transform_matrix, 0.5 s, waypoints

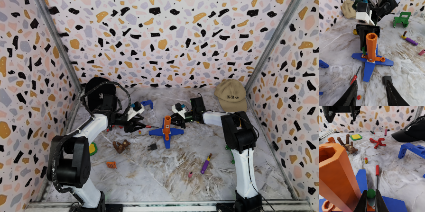R 427 -7 81, -6 97 -25, 100 5 -3, 11. L 359 129 165, 22 -85 -48, -96 -27 3, 44. Camera -139 70 867, 65 -3 -76, -2 -100 3
right matrix: 0.013 0.998 -0.055 0.427 0.248 0.051 0.968 -0.007 0.969 -0.026 -0.247 0.081; gripper: 0.011
left matrix: 0.157 -0.963 0.220 0.359 -0.457 -0.269 -0.848 0.129 0.875 0.033 -0.482 0.165; gripper: 0.044

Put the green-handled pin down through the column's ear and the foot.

right matrix: -0.012 0.999 -0.041 0.432 0.256 0.042 0.966 -0.007 0.967 0.001 -0.256 0.084; gripper: 0.000
left matrix: 0.156 -0.963 0.221 0.359 -0.457 -0.268 -0.848 0.129 0.876 0.031 -0.482 0.165
